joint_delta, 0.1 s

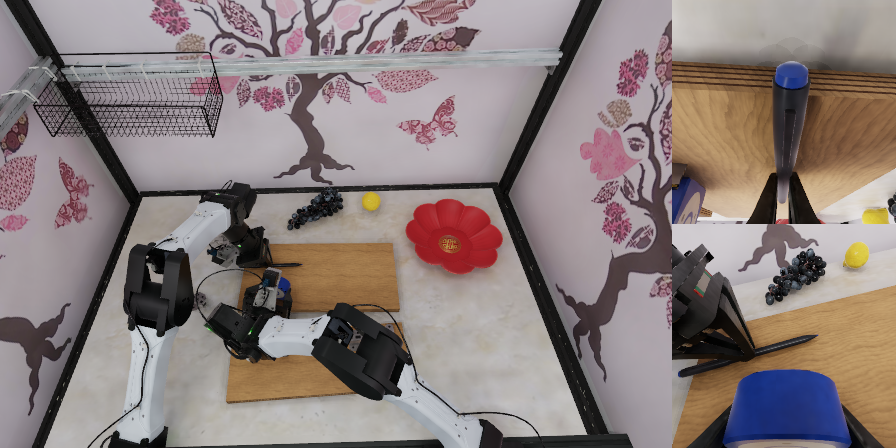R joints 63 142 99 -13 66 60, 375 99 49, 92 -20 -34, -26 -96 -12, 64. L joints -14 139 118 -63 21 -105, 462 129 36, 1 -35 -94, 100 0 0, 8. Camera -115 -47 891, 63 -1 -77, -2 -100 -1

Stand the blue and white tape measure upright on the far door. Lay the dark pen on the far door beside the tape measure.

R500500500500502500459 L501500500501500500492
